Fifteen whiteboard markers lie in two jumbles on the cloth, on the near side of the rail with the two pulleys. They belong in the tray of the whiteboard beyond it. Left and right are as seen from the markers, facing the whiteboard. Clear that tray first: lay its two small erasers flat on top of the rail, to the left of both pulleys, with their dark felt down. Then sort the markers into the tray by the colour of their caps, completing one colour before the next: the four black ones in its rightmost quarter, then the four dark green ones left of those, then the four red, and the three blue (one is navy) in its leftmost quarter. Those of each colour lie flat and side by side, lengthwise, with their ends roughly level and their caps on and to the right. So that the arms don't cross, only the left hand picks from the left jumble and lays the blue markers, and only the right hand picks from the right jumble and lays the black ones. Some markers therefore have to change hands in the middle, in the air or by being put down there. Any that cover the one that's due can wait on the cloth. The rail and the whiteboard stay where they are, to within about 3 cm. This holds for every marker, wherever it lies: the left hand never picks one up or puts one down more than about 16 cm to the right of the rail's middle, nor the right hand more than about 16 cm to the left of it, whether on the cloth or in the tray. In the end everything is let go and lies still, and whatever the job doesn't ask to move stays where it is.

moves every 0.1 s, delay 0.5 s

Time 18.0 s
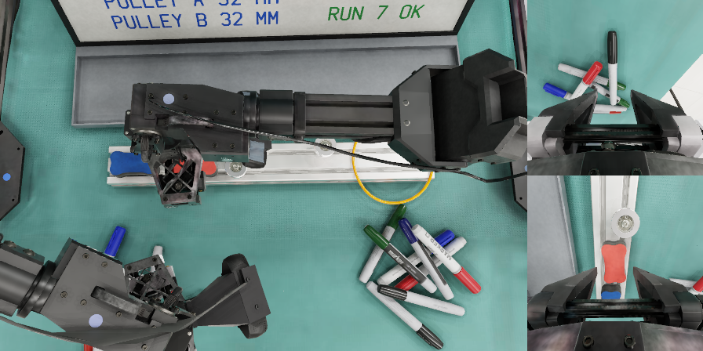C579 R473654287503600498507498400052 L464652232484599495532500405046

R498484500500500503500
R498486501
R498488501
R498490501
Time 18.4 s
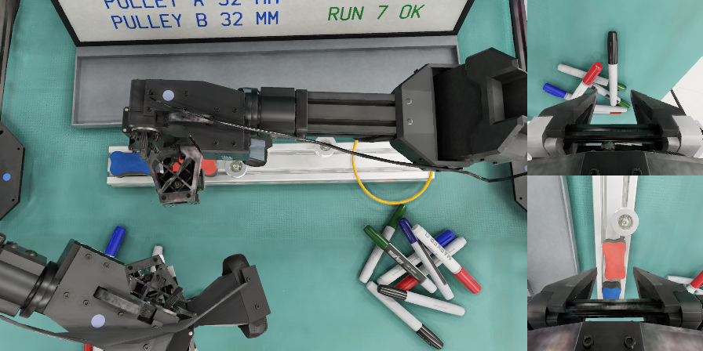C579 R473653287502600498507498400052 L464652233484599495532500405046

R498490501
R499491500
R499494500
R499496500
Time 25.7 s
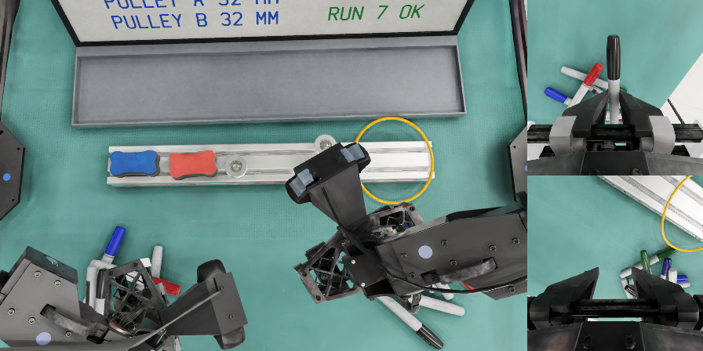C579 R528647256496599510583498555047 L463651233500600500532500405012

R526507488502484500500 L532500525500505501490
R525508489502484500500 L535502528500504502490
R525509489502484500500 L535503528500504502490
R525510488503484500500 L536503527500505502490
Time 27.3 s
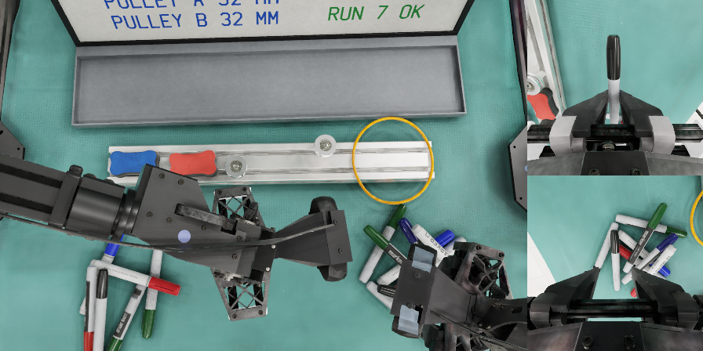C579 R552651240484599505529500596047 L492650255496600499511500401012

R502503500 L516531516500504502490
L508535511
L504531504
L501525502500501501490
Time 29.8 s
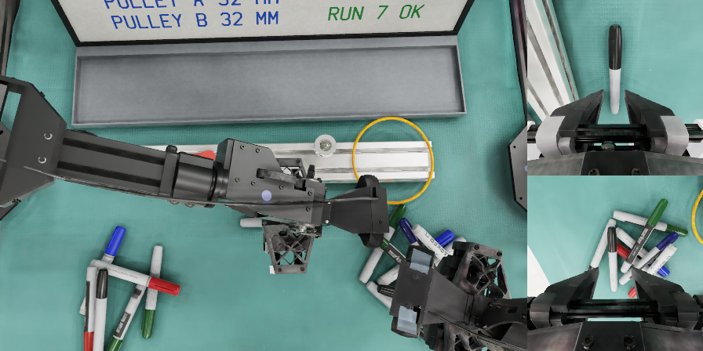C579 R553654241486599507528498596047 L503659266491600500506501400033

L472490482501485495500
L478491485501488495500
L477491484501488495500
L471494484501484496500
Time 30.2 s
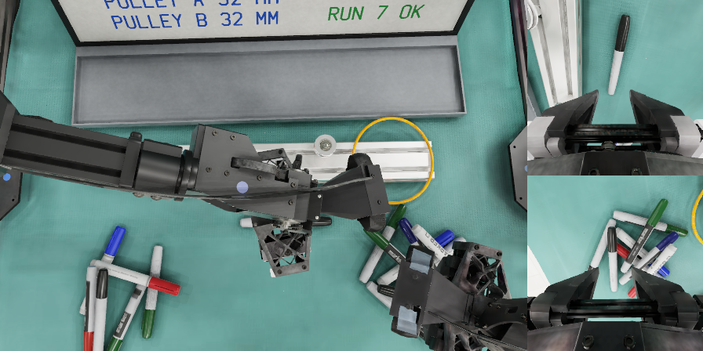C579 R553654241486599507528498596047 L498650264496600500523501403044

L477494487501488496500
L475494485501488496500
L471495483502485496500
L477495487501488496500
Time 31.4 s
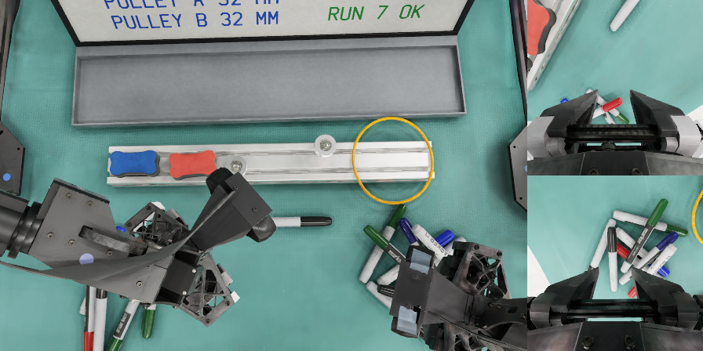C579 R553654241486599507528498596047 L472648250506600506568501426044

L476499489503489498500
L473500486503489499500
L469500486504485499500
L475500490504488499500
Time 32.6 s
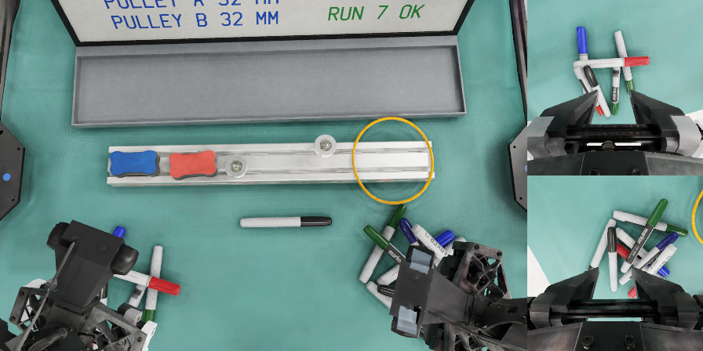C579 R553654241486599507528498596047 L446647236507598518595499470044

L489500497502495501500
L489501497502495500500
L490501497502496500500
L490501497502496501500
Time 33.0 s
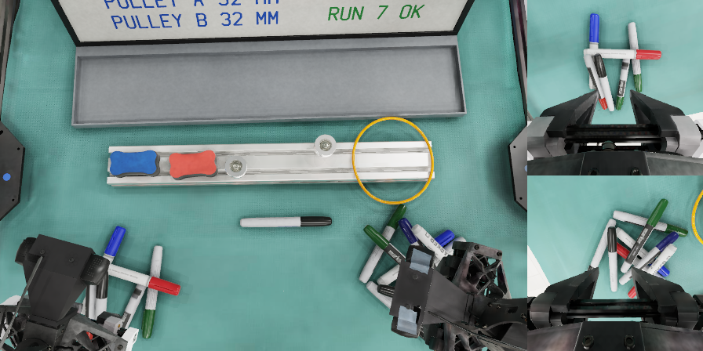C579 R553654241486599507528498596047 L442647234506598520597499476044

L492501499502498501500
L494501500
L496501501
L497501501
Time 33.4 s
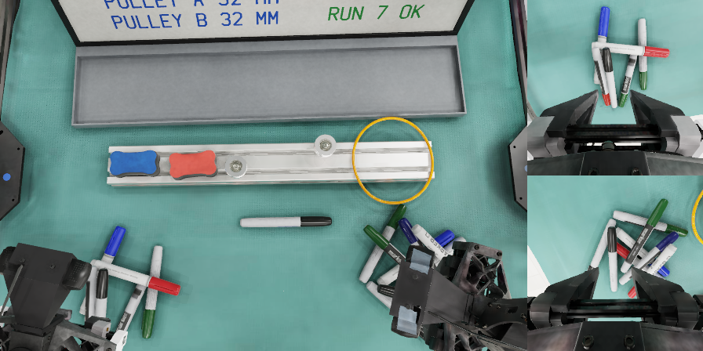C579 R553654241486599507528498596047 L439647232505598522598499482044

L497501502
L497501501
L498501501
hold
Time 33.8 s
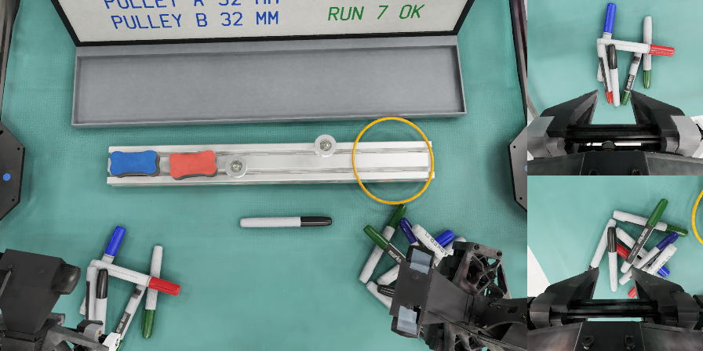C579 R553654241486599507528498596047 L438647232505597522599499483044

hold
hold
R508503498500500500483 L498504504501497500475
R517506494500500500483 L495508507502495500475
R528511491501500499490 L493513510502495500485
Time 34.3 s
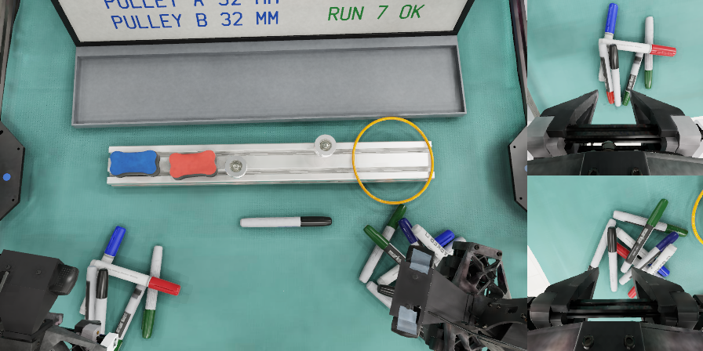C579 R553654241486599507528498596047 L438647232504597523599499483044

R533514489 L493516512501495500500
R524510493 L495512509501497500500
R520515494 L496515509501497500500
R520522495 L496520510501497500500
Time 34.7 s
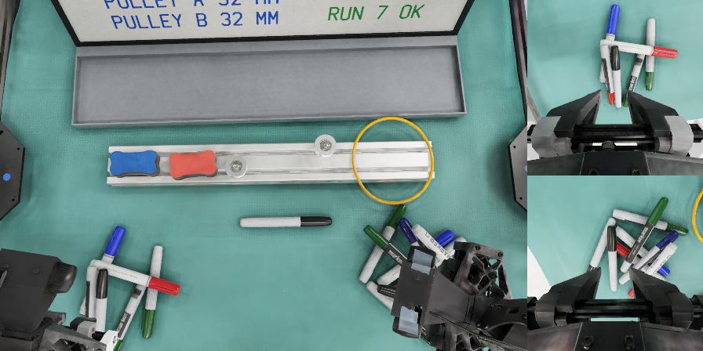C579 R557656240486599507528497596031 L437649234503597524599500487021

R515525496 L498521509
R507525500 L500519507
R500520503 L501516506
R498516504 L502515506
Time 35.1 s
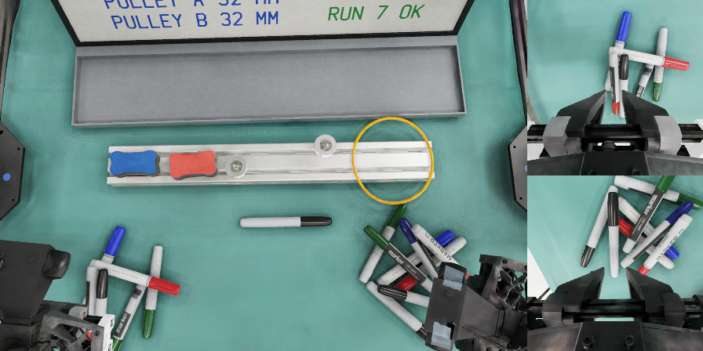C579 R564659237486599508528497596030 L434652236503597525600499491020

R498512504 L501514506
R499511505 L502512506
R499508505 L501511505
R499506505 L501511506
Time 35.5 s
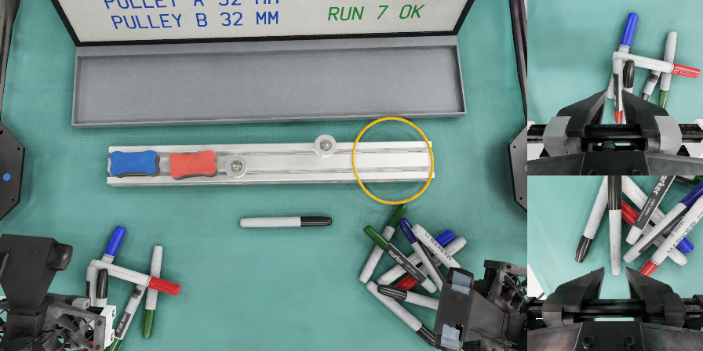C579 R568667235485599507527497596030 L433658238503597525600499491020

R500504505 L500510506
R499503504501501500500 L500507505
R499503504501501500471 L501505504
R499502504500501500471 L501505504
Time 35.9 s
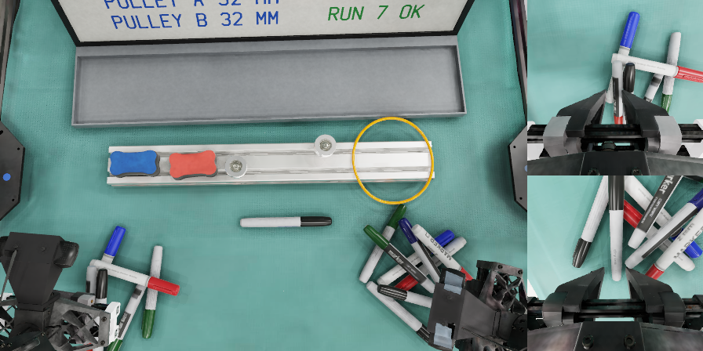C579 R567670235485599507527497596030 L434661239504597525600498491020

R500501505501501499484 L501504504500498501479
R500502504501501499489 L501502503500498500479
R501498504501501499489 L500502503500499500486
R502494504501501499489 L500501501500500500486
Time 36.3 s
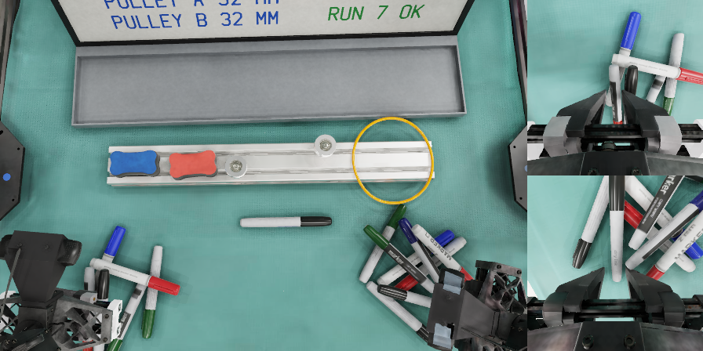C579 R567670235484599506526498596017 L434662239503597525600499491020

R503481503499501495490 L500497500500500501486
R503468501498501492490 L499493500
R503458499496502488490 L500483496494500501490
R504453497495503486490 L501473492488500500490
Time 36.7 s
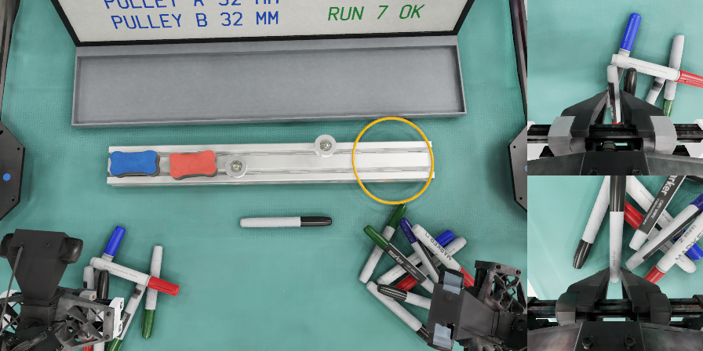C579 R567670235485599507526498596012 L434662240503597525600499493014

R502467498496503490490 L503473491486500500490
R499482498497502496490 L502480494489500500490
R498494498 L500487497492500500490
R497496497 L500489496493500500490
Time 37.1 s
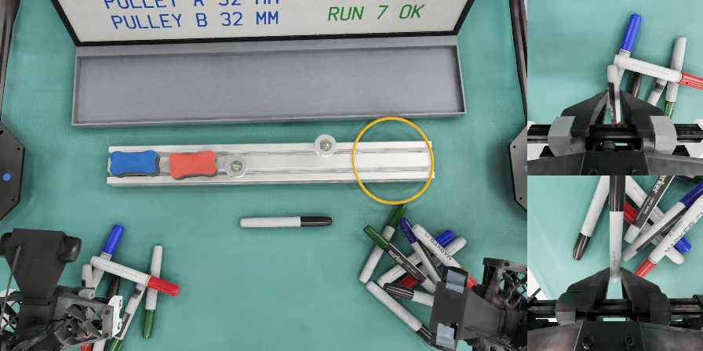C579 R569662236494600506525496597012 L433661240501597525600501493014

R497496498 L501489496492500500490
R497496498 L502489496493500500490
R497497499 L502489497493500500490
R498498499 L501492498495500499490
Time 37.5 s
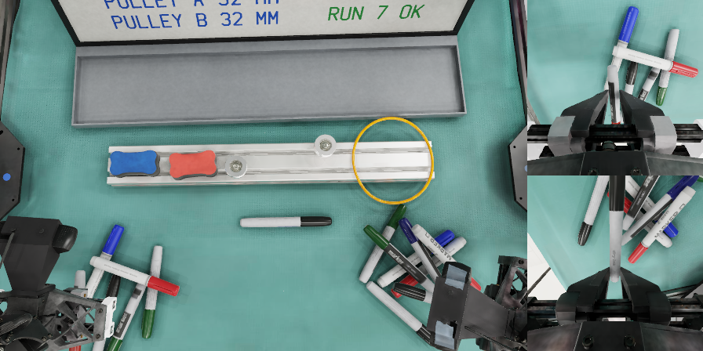C579 R571654236503600504526496596012 L433654238501599511600500493014

L501495498497500499490
L501497498
L502498498
L502498498
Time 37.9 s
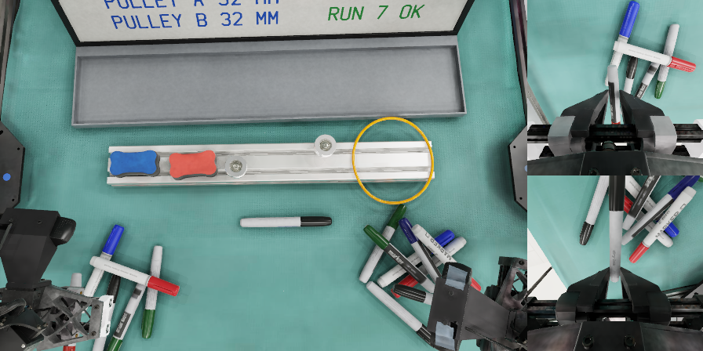C579 R570654235503600503527497596012 L433651237500600505600500493014

L501498498
L501498499
hold
hold
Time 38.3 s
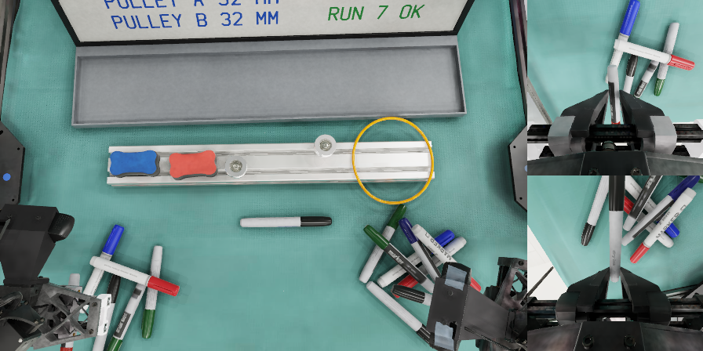C579 R570653235502600503527497596012 L433650237500600503600500493014

hold
hold
R500500500500515500490 L516499501
R500500500500530500490 L531499503501499500490
R500500501500537500490 L539500504
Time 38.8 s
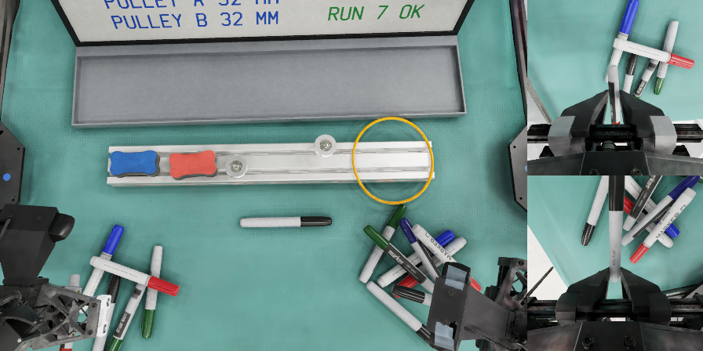C579 R570653235502600503527497596012 L433650237500600502600500493014

R500501501500537499490 L542501504502498500490
R500500500500536500490 L542501503
R501501500500537500490 L544500503502499500490
R501501500500526500490 L532500503
R501500500500525500490 L533500502502499500490
R501501500500530499490 L537500502
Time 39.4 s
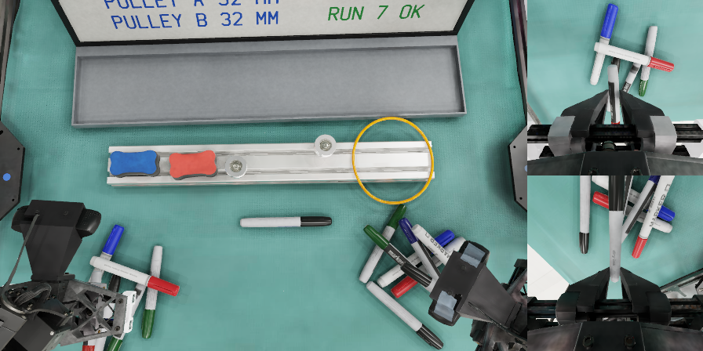C579 R570653235503600502567497574012 L446650238501600503600500494014

R501501500500535499490 L543499503502499500490
R502501501501525499490 L533500503
R501501501501528500490 L530509503
R501501501501535500490 L531516503502500499490
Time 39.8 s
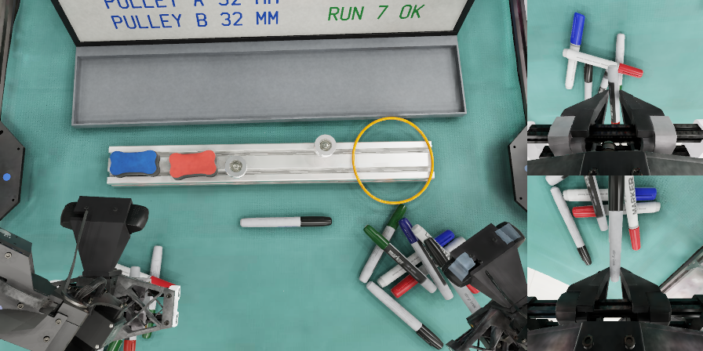C579 R571653235503600501590497544012 L458650240500600505600500495014

R501501500500537500490 L533520504
R498494513500528501490 L524522503502499499490
R495487526500520502490 L514525502
R495487531501515501490 L507522500
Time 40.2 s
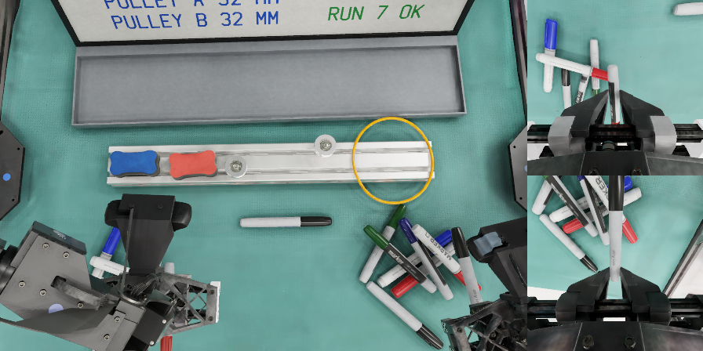C579 R571653235503600500599497513012 L468651241499600506600501496014

R494491536502514501490 L505516500
R495496539503514501490 L502513501
R494497542503515501490 L500512502501499501490
R494500543502515500490 L499511503
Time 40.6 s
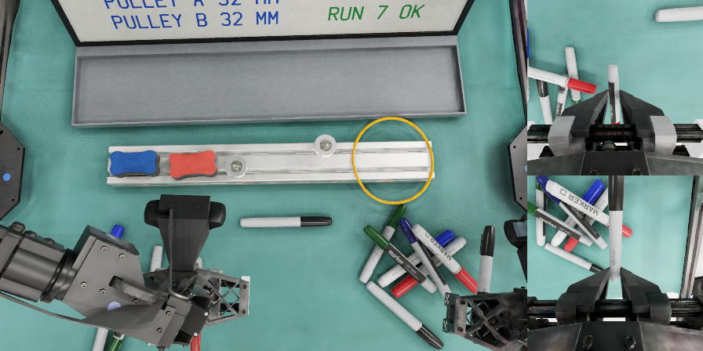C579 R570650237501600499597499477012 L475659243499600509600501497014

R494502543502515500490 L499509502
R494504543502515500490 L499507501
R494505543503514500490 L499506501
R494506542503514500490 L499506502
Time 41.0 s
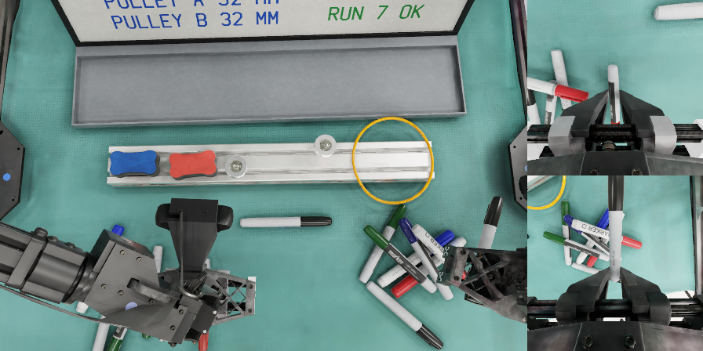C579 R566646250497600500591502459012 L476664242500600508600501496014

R494505541503514500490 L499506502
R494505541502514500490 L498505502
R494505542502514500490 L498505501
R494505541502514500490 L498504502
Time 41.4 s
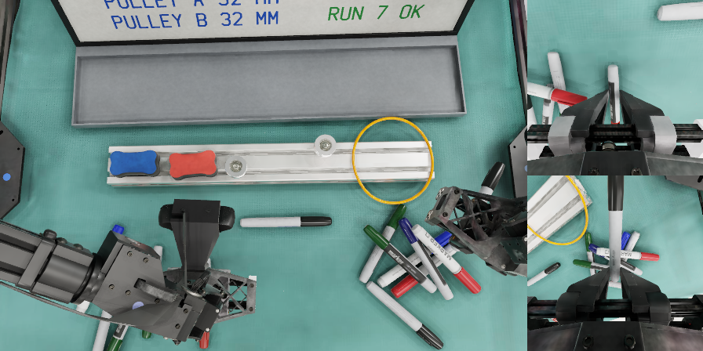C579 R563646263495600501583505445012 L477666242500600509600501496014

R494506541503513500490 L498503501
R493506541503513500490 L498502501500500500490
R493506540502513499490 L499501501
R491504540502514499490 L499500501500500500515
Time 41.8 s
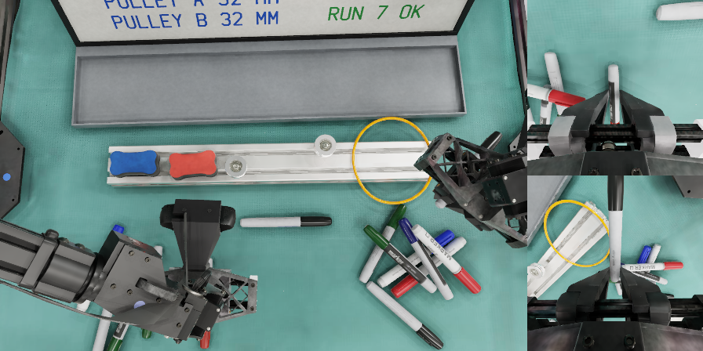C579 R558645278493600504570508429012 L477666243500600508600500496014

R490503541502514500490 L499499501500500500515
R490504540502514500490 L499498501500500500512
R490504540503514500490 L500495500
R490504540503514500490 L500493500
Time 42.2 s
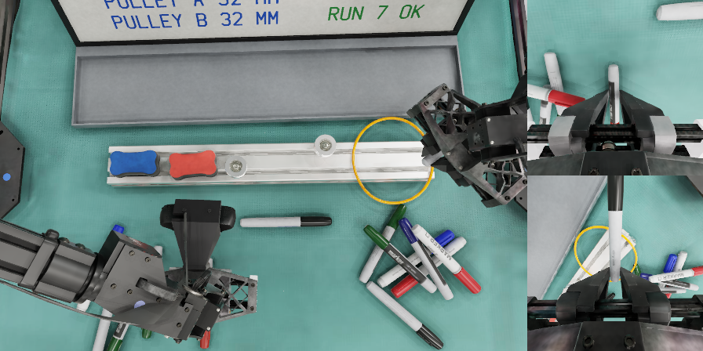C579 R556646290492599508559511420012 L477666243500600508600500497014

R490504539502514500490 L501492500
R490507540502514500490 L501485499
R490510540502515500490 L502478498
R490512539502514500490 L503473497
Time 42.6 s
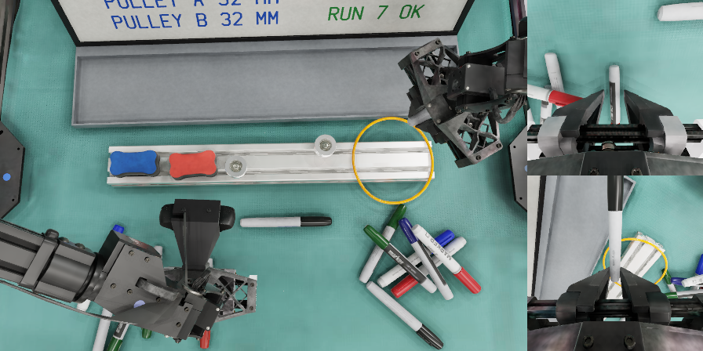C579 R551646306493599512543514411012 L477667243500600508600501497027

R493522533502515499490 L495470493498501497506
R496531528502516499490 L484469491498502497506
R498532520502513499490 L479473490498503498500
R500532514502509498490 L471479488498504498513
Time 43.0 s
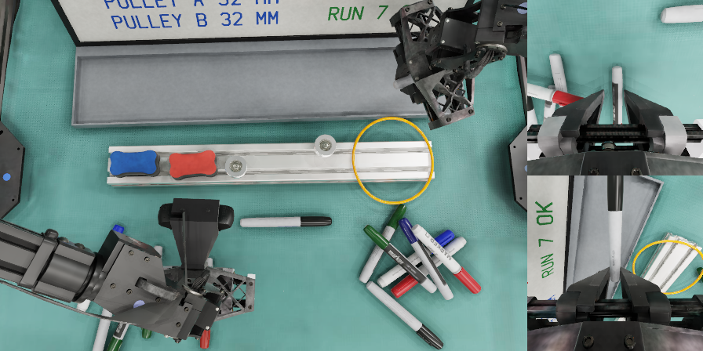C579 R548648319494599516526517405012 L475664243497600510600503497027

R502534509501507498490 L467483488498504499513
R504530505500503498490 L466486487498505499508
R505525502 L468488487497505499500
R507520500 L471491489497504499500
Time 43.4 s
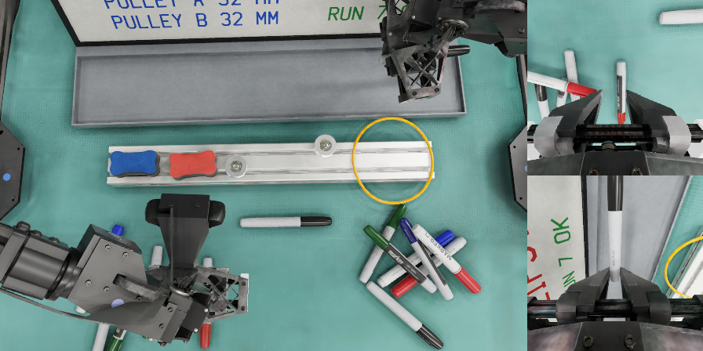C579 R546657328497598520509520402012 L471657242499600508600501495035

R506517499 L474493491498503499500
R506513499 L477495491498503499500
R506511499 L478496491498503499500
R506509498 L481497492498503499500
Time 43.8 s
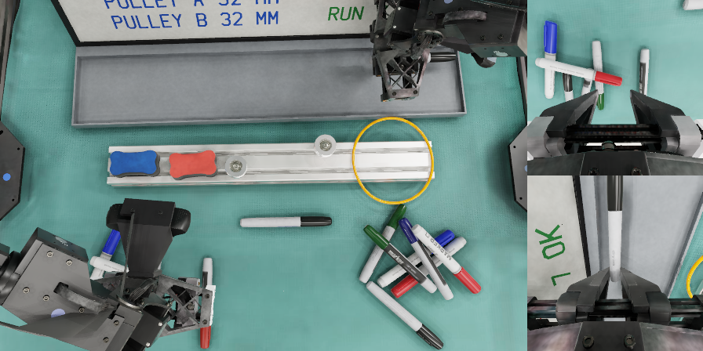C579 R545664331498598521506521402012 L461654240499600507600501491045

R506508498 L482497492499503499500
R504504499 L485499493
R502502500500501499490 L486500494499502499500
R501501500500501500514 L488501495
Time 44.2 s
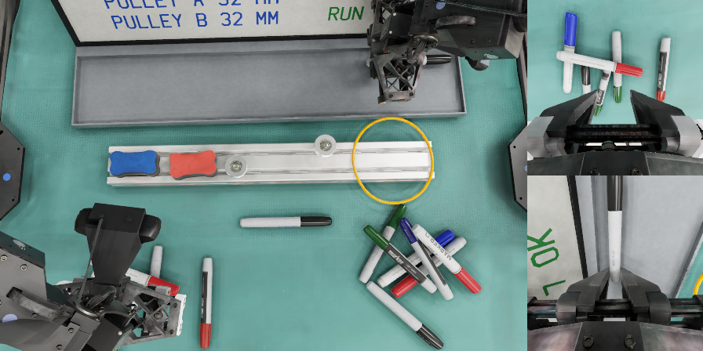C579 R545667331498598521506521402012 L453653238500600505599501487045

R501500500500501500512 L489500495498502499500
R501496500500501500509 L490500495
R501494497 L490500495
R500485495 L490500495499502500500
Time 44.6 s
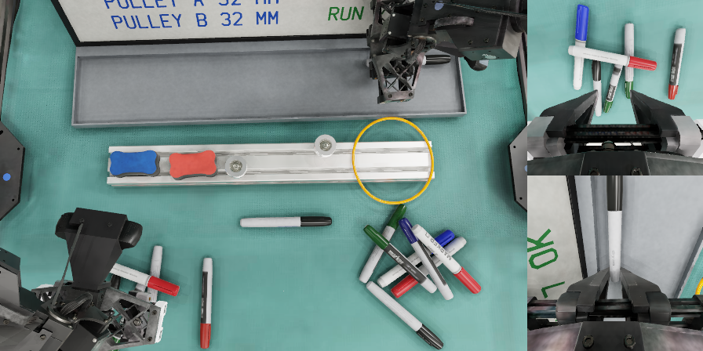C579 R545667331498598521506521402012 L448653236500600505599501485045

R500477493 L491500495
R500468488500496500512 L491500495
R500464483499492500512 L492500496499502500500
R499467483498492500507 L493500496
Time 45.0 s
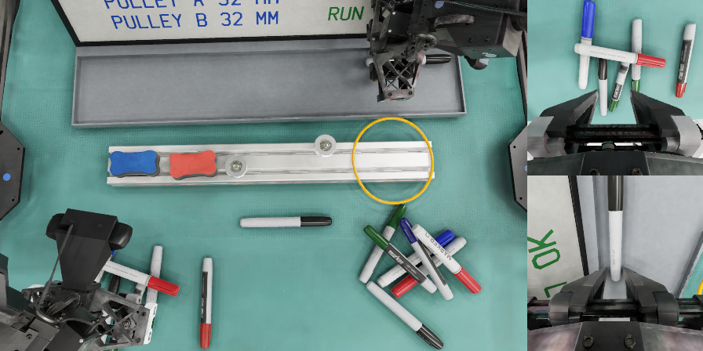C579 R545666332499598521505521402022 L445654236500600503599500484045

R500477474498490500514 L493500496
R501485464498488499513 L493500496
R502490457497485499508 L493500496
R504496454497485498500 L493500496
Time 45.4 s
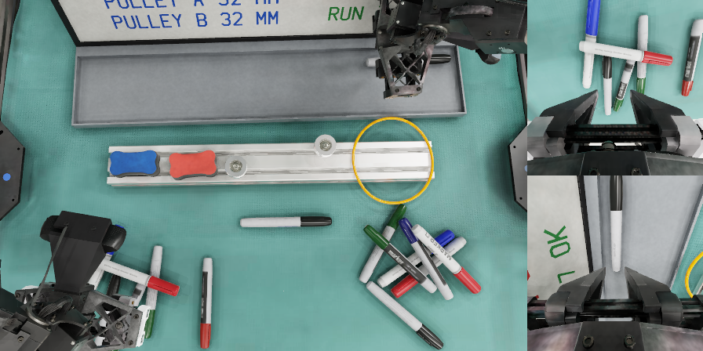C579 R545655329497598520509520403033 L443654235500600503599500483045

R506501454497485498500 L493500496
R506503454497485497500 L493500496499502500500
R507504454497485497500 L495499496
R507504454497485497500 L496499497
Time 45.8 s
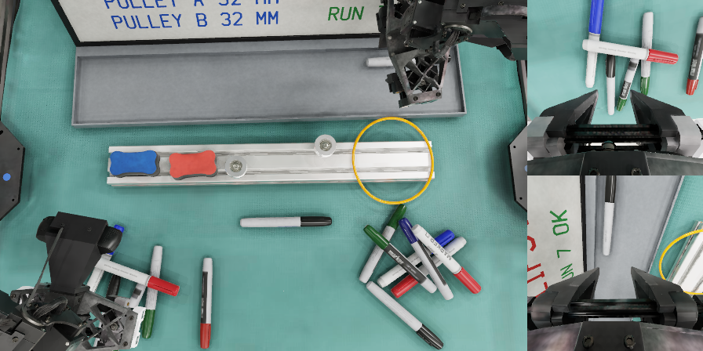C579 R545649318494598517523518404046 L442655235500600503598500482045

R507504455497484497500 L497499497
R507504455497484496500 L497499497
R507505455498485496500 L497498497
R507505455498485496500 L498499498
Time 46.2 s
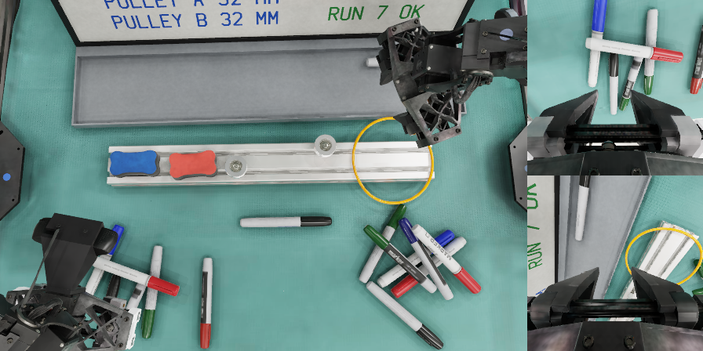C579 R545648305492599514538516409046 L441655235500600502598500482045

R507504455498485496500
R508504455498485496500
R507504456498485497500
R505504456498485497500
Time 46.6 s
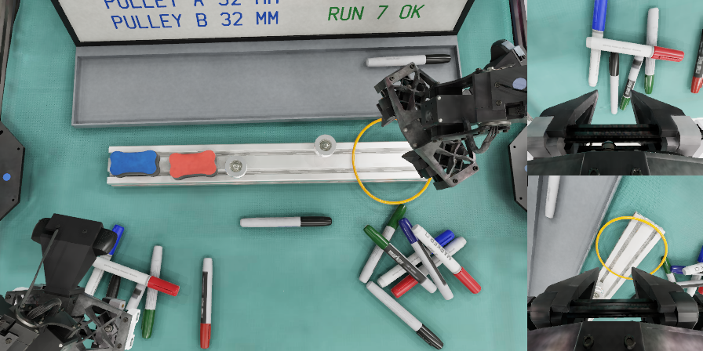C579 R546648288492599509556512418046 L440655234500600502598500481045

R504503456498485496500
R504503456499485496500
R504503455499485496500
R505504456499485496500
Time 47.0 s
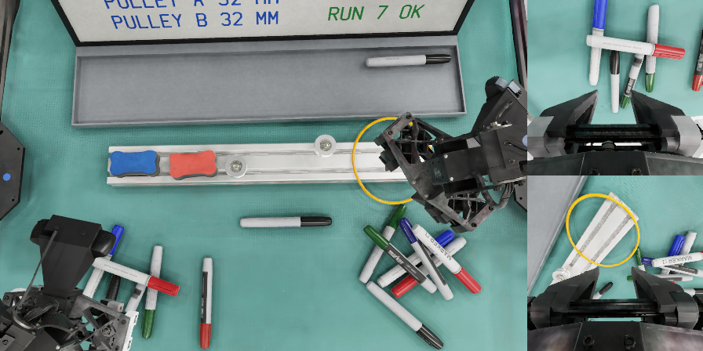C579 R548648274493600505570508429046 L440655234500600502598500480045

R504504456499485496500
R505505456499485496500
R505507457500485496500
R504507460500486496500
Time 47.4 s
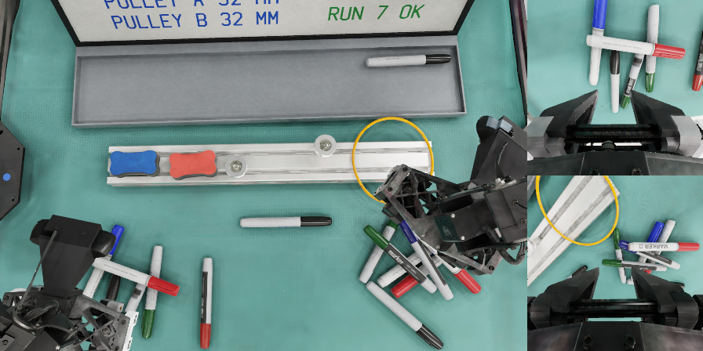C579 R549648261495600502580505440046 L440655234500600502598500480045

R504506471500490497500
R504511480500492497500
R503515484500493497500
R503517486500493498500
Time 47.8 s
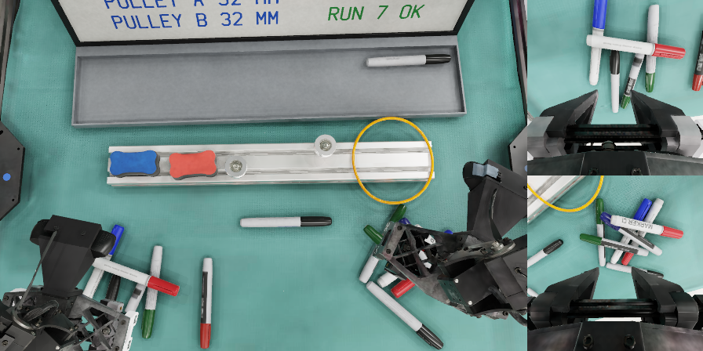C579 R549649245498600500590502457046 L440655234500600502598500480045

R503514488500494498500
R503512490500495498500
R503511491500495498500
R503510492500496499500
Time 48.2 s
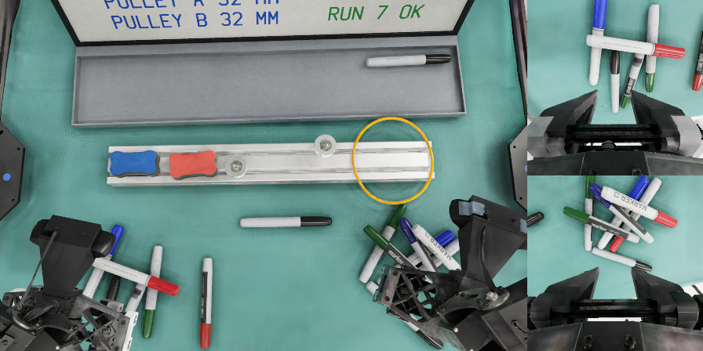C579 R550652238501600500594499466046 L440655234500600502598500480045

R503510492500496499500
R503509492501496499500
R503509494501497499500
R503506495501477499500
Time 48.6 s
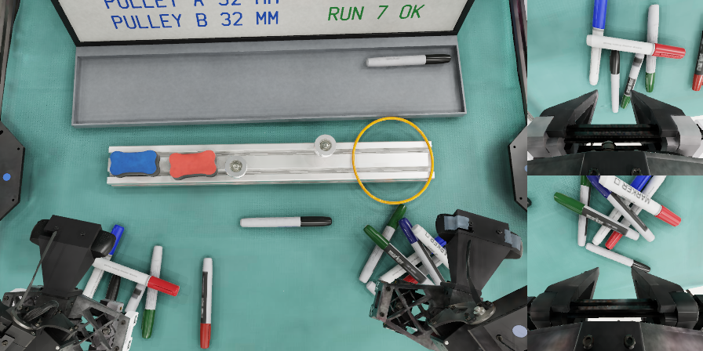C579 R550655236502600500596498471046 L440655234500600502598500480045

R503504498501457499500
R502503498500447499500
R502503498500445499500
R502503499501445499500
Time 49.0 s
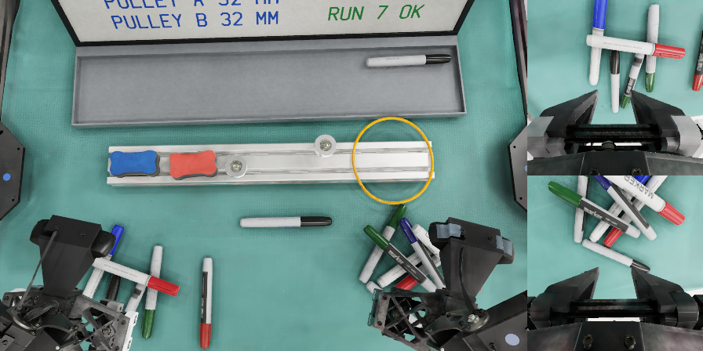C579 R550657234503600500598497479046 L440655234500600502598500480045

R502502499501445499500
R502502499501466500500
R501502500501487500500
R501502499
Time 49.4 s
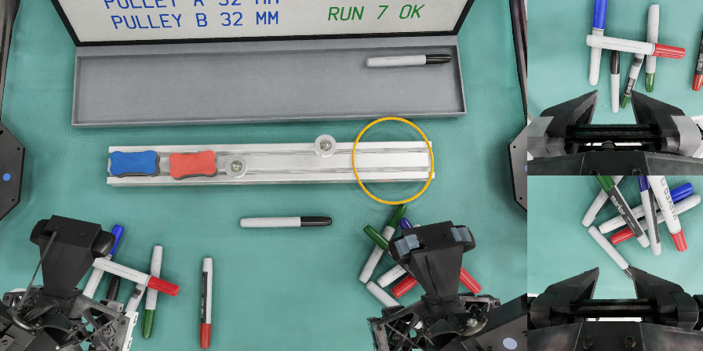C579 R550657234503600500594497535046 L440655234500600502598500480045

R502502499
R502502499
R502502499
R502502499
